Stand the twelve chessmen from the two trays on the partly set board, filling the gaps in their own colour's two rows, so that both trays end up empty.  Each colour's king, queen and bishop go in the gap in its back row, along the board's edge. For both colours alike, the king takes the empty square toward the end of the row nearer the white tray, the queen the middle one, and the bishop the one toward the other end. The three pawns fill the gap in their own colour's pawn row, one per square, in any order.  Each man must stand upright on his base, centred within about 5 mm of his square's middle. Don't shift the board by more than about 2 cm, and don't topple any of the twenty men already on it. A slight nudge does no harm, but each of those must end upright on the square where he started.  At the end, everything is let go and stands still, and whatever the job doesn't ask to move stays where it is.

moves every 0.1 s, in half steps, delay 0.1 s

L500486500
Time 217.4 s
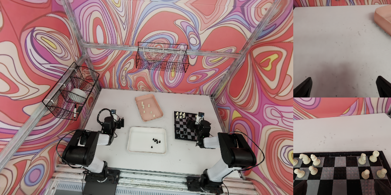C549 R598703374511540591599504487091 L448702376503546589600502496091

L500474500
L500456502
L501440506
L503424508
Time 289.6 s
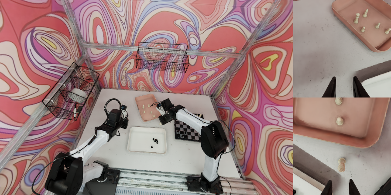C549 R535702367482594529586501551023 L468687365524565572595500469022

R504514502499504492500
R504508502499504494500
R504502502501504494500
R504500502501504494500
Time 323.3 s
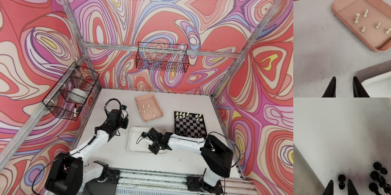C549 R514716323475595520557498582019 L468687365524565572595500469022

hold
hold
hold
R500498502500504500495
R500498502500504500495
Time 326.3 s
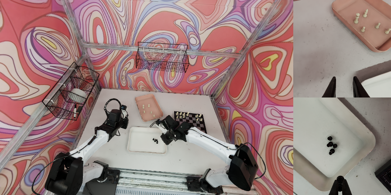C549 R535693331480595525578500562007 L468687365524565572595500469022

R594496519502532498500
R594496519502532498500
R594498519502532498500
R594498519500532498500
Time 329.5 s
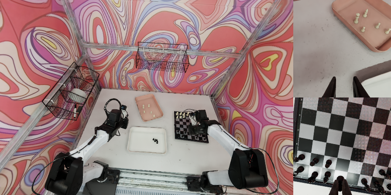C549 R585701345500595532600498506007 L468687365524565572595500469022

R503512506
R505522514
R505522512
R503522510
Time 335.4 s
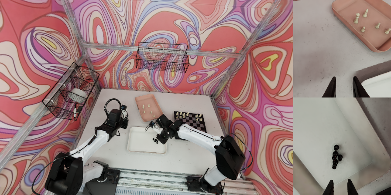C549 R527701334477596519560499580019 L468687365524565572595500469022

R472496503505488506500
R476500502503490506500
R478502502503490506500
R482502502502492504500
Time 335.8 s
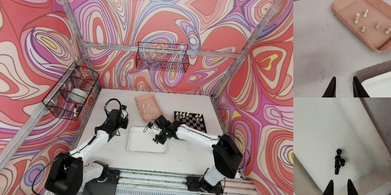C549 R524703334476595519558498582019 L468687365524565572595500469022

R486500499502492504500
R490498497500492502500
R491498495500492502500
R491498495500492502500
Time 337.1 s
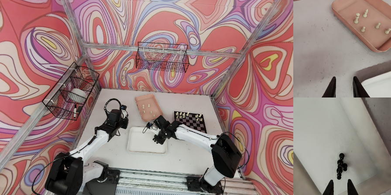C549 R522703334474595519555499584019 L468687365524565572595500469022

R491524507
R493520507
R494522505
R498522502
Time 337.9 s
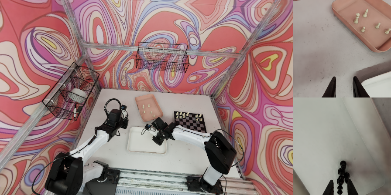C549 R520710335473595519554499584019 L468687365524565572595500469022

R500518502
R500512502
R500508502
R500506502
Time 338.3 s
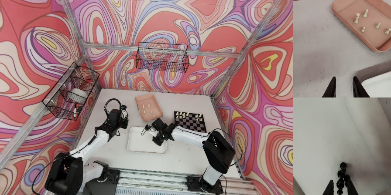C549 R520712335473595519554499584019 L468687365524565572595500469022

R502504502
R502504500
R502506500
R502506500
R502504500
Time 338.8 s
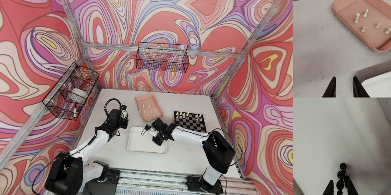C549 R520712335473594519554499584019 L468687365524565572595500469022

hold
hold
hold
R502500500500500500495
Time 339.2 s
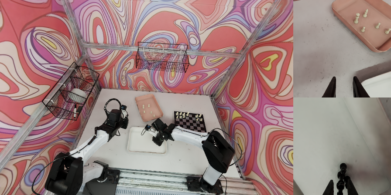C549 R520712335473595519555499584019 L468687365524565572595500469022

R502500500500500498495
R502500500500500498494
R500498502500500500495
R500498502500500500495
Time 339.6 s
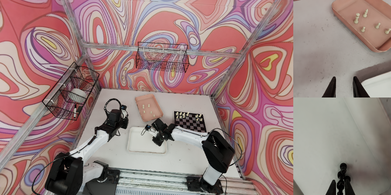C549 R520712335473595518555499584012 L468687365524565572595500469022

R500500502500500500495
R500500502500500500495
R500498502500500500495
R500498502500500500495
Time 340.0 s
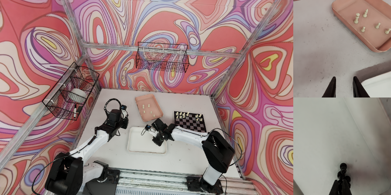C549 R520712335473595518555499584007 L468687365524565572595500469022

R500498502500500500495
R500498502500500500507
hold
R500486502
R500472500
R500454500
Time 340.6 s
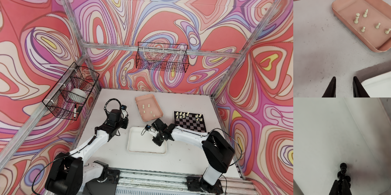C549 R520712335474595518555499584007 L468687365524565572595500469022

R498436504
R502408504
R508386503504504504500
R538382502504514504500
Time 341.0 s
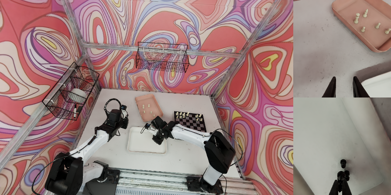C549 R520706335475595517555500584007 L468687365524565572595500469022

R570392502504526502500
R599430501500536498500
R605456502500542498500
R586480498498534498500
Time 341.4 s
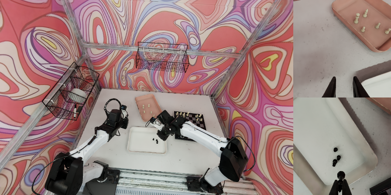C549 R528691337475594522564499577007 L468687365524565572595500469022

R588496494498534498500
R590496496498536498500
R580494499500534500500
R582488500502534500500
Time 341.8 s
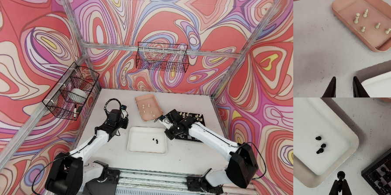C549 R541691337480595524577500564007 L468687365524565572595500469022

R584492500504536500500
R578494499502532500500
R582494498502534500500
R584494500502536500500
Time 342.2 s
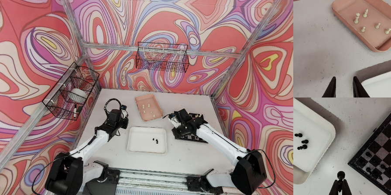C549 R553690338485595528587499550007 L468687365524565572595500469022

R578496497502532500500
R580496499502534500500
R582496498502534500500
R576498497502530500500
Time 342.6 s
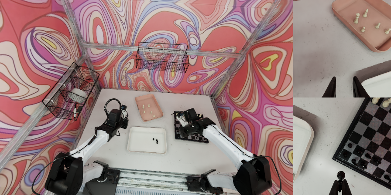C549 R565690339490595530594500534007 L468687365524565572595500469022

R574504495502530498500
R566508494502526498500
R562510496502526498500
R542504498504518500500
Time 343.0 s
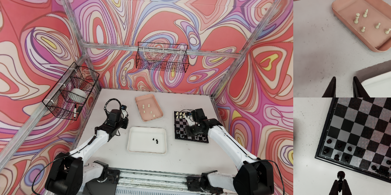C549 R577691339495595530598499518007 L468687365524565572595500469022

R530508501506514499500
R522510502508510499500
R524514504506510499500
R523510506508510499500
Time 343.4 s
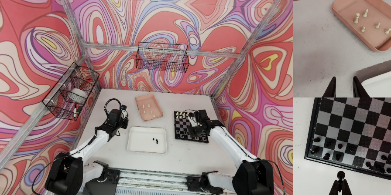C549 R581694338497596529599499512007 L468687365524565572595500469022

R519508508508508499500
R513512507508506499500
R511512505508506499500
R511514505506504499500
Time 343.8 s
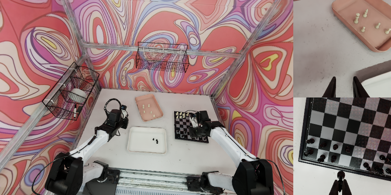C549 R583696338498596530600499509007 L468687365524565572595500469022

R509510505506504499500
R509504505506504499500
R507502505506504499500
R506502503
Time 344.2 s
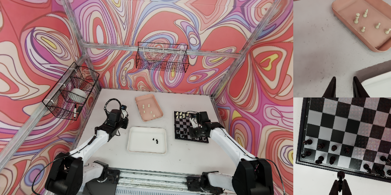C549 R583697339498595530600499508007 L468687365524565572595500469022

R506502501
R506502501
R506500501
R504496504
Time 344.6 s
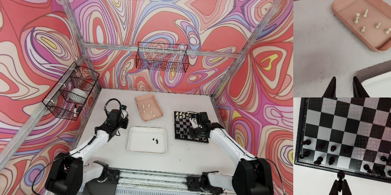C549 R584698339499595531600499508007 L468687365524565572595500469022

R502494504
R500494502
hold
hold
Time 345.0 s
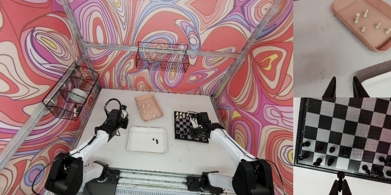C549 R584698339499595532600499507007 L468687365524565572595500469022

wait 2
R501510506
R503522514
R503522512
R503530508
R500532504
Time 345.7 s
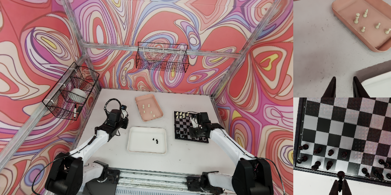C549 R585699340499594534600499506007 L468687365524565572595500469022

R500534504
R500528504
R498526504
R498524504
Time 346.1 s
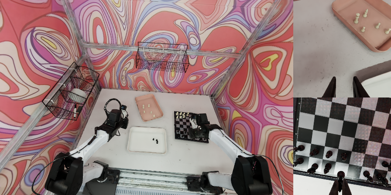C549 R585703341500594533600499506007 L468687365524565572595500469022

R498526502
R498526502
R498524502
R498520500
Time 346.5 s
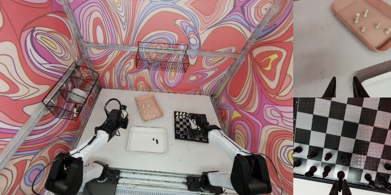C549 R585705341500594534600499505007 L468687365524565572595500469022

R500516500
R500514500
R498512500
R498512498
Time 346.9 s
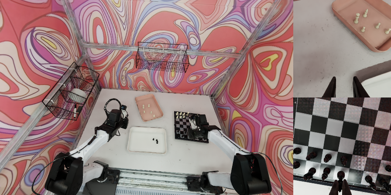C549 R585705341500594534600499505007 L468687365524565572595500469022

R498514496494496501500
R498510498
R498506498
hold
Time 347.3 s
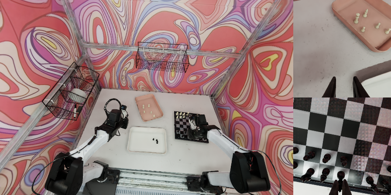C549 R585707341500595532600498506007 L468687365524565572595500469022

hold
hold
R500498500500500500514
R498500500500500500512
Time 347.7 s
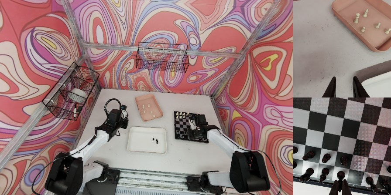C549 R585707341500595532600498507009 L468687365524565572595500469022

R498498500500500500507
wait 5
R500486500
R500472500
R496446500
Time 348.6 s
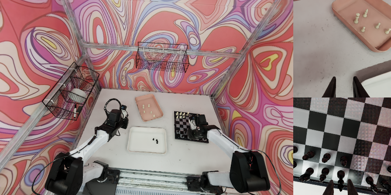C549 R585707341500595531600498507019 L468687365524565572595500469022

R488424505502498502500
R462426502504488502500
R435442492502480500500
R426462483498478500500
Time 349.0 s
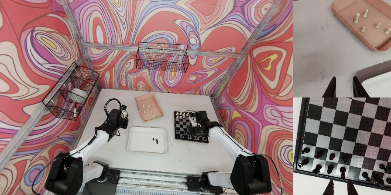C549 R582698342498594533599498510019 L468687365524565572595500469022

R424476483498478500500
R425480489500478500500
R419484493500476500500
R415488496502476500500
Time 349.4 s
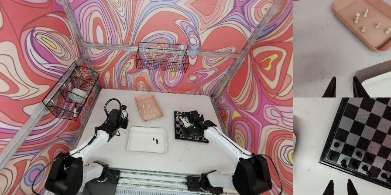C549 R569695340493595531596499527019 L468687365524565572595500469022

R415494498500476500500
R415496498502476500500
R416494502502476500500
R414492504504476500500
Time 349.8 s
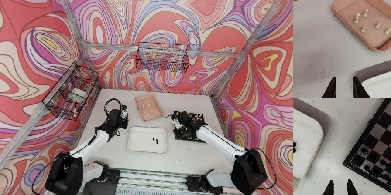C549 R555696338488595528591499542019 L468687365524565572595500469022

R412490506504476502500
R410492506504476502500
R408494506506476501500
R408494504506474503500
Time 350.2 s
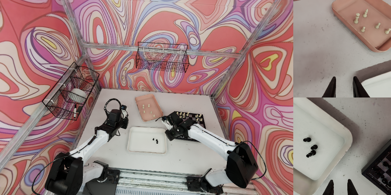C549 R541696337484596525583499555019 L468687365524565572595500469022

R410502504506474503500
R420506507506476503500
R428510509506480503500
R447506509504484504500
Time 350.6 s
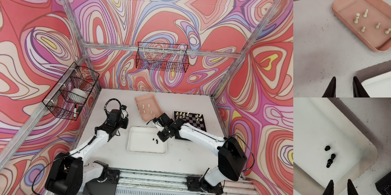C549 R529698336482596523575499566019 L468687365524565572595500469022

R457506510504488504500
R465508509507490505500
R467512507507490505500
R470512507504492504500
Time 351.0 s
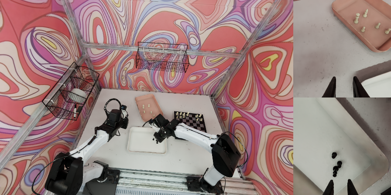C549 R524701336480595523572498570019 L468687365524565572595500469022

R476516504502492502500
R480518502502494502500
R482516502502494504500
R484516501502496504500
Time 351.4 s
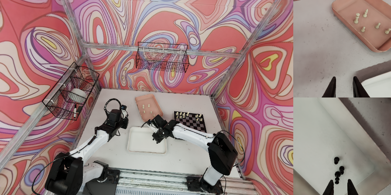C549 R521703337479595523570498571019 L468687365524565572595500469022

R490518499
R494518497
R495514494
R495512494
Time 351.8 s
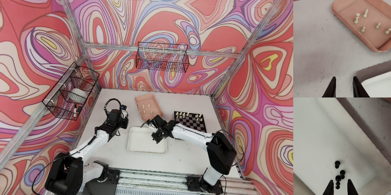C549 R520704338478595524570498571019 L468687365524565572595500469022

R495510494
R497510494
R497510494
R498506496
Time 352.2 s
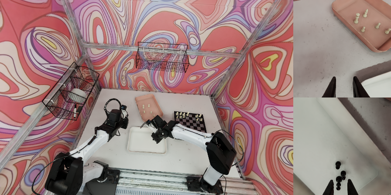C549 R520705337478595523570499572019 L468687365524565572595500469022

R498504498
hold
hold
hold
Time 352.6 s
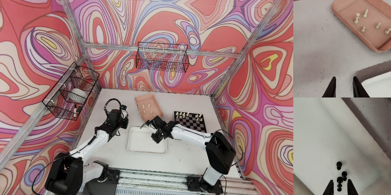C549 R520705337478595523569499572019 L468687365524565572595500469022

hold
R494512503
R488526505
R488536505
R490534505
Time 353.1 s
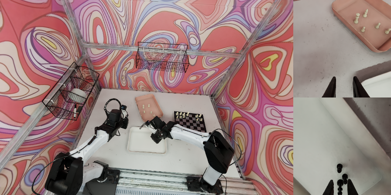C549 R519708337478595523569499573019 L468687365524565572595500469022

R492524505
R493512507
R495510507
R496514504
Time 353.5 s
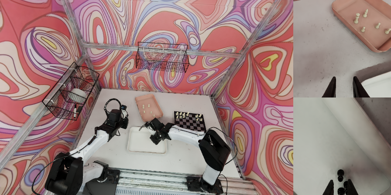C549 R518712337478595522569499573019 L468687365524565572595500469022

R498518504
R498518502
R498514504
R498506504
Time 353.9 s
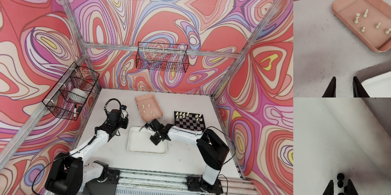C549 R518715337478595522569499573019 L468687365524565572595500469022

R498502504
hold
hold
hold
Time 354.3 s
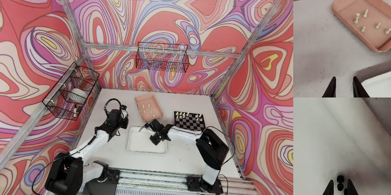C549 R518716338478595523569499573019 L468687365524565572595500469022

hold
R500500500500502500495
R500500500500500500495
R502500500500500500494
R500500500500500500495
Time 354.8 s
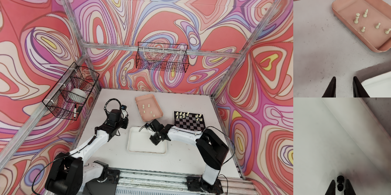C549 R518716338478595523569499573014 L468687365524565572595500469022

R500500500500500500495
R500500502500500500495
R500500502500500500495
R500500502500500500495
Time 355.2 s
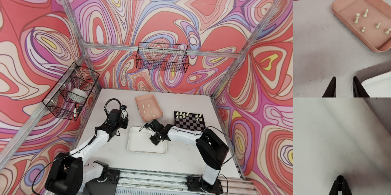C549 R518716338478595523569499573007 L468687365524565572595500469022

R500500502500500500495
R500500502500500500495
R500500502500500500507
hold
R500484502
R500470500
